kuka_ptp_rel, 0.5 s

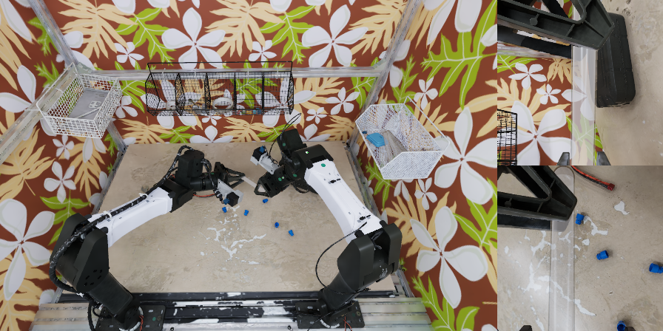R joints 20 91 92 -65 -26 -18, 323 -110 233, 20 54 -82, 72 -65 -25, 53. L joints -32 95 70 2 32 94, 364 -39 234, 36 -87 -34, -29 25 -93, 13. Camera -124 -64 874, 65 0 -76, -2 -100 -1

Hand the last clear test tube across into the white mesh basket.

R: PTP_REL {A1 -0.02, A2 -0.06, A3 0.00, A4 -0.02, A5 -0.03, A6 -0.07}
R: GRIP(54.3)
L: PTP_REL {A1 -0.26, A2 -0.01, A3 0.00, A4 -0.13, A5 0.21, A6 0.05}
L: GRIP(0.0)
